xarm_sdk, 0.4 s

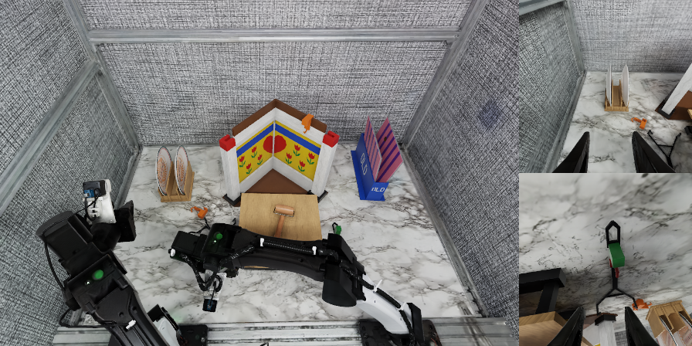R 172 176 104, 31 10 -95, 12 98 14, 40. L 227 388 316, 94 7 -34, 8 -100 -1, 41. Camera -151 66 873, 65 -1 -76, -2 -100 0
right.set_servo_cartesian([172.0, 175.6, 103.6, 171.5, 16.9, 170.3])
right.set_gripper_position(360)
left.set_servo_cartesian([227.1, 387.8, 315.8, -179.1, -70.0, 3.4])
left.set_gripper_position(367)

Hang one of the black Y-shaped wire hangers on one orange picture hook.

right.set_servo_cartesian([156.6, 194.9, 89.3, 171.4, 16.1, 174.0])
right.set_gripper_position(366)
left.set_servo_cartesian([227.1, 387.8, 315.8, -179.0, -70.0, 3.4])
left.set_gripper_position(359)
